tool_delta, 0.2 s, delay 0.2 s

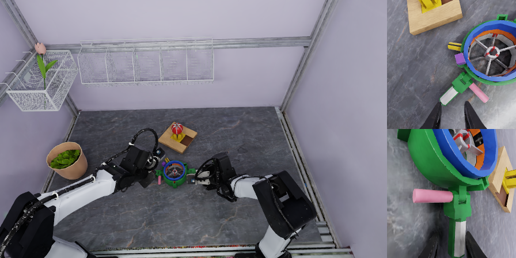R 31 865 450, -52 69 51, -4 -61 79, 33. L -180 799 431, 19 82 54, 71 27 -65, 30. Camera 888, 0 78 63, 100 1 0

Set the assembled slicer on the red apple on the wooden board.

R502505498486499495501 L490487507502536578505
